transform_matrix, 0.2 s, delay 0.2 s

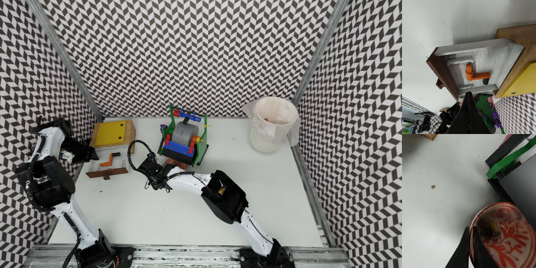R 338 121 51, 58 15 -80, 51 -83 21, 7. L 370 428 126, 14 -28 -95, 99 8 12, 0. Camera -103 -68 887, 63 2 -78, 1 -100 -1
right matrix: 0.638 0.509 0.577 0.338 0.532 -0.834 0.146 0.121 0.556 0.214 -0.803 0.051; gripper: 0.007
left matrix: -0.040 0.990 0.136 0.370 0.956 0.078 -0.282 0.428 -0.290 0.119 -0.950 0.126; gripper: 0.000

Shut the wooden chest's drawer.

right matrix: 0.638 0.521 0.568 0.285 0.529 -0.832 0.169 0.139 0.560 0.192 -0.806 0.087; gripper: 0.000
left matrix: 0.279 0.954 0.114 0.355 0.949 -0.255 -0.187 0.410 -0.150 0.160 -0.976 0.135
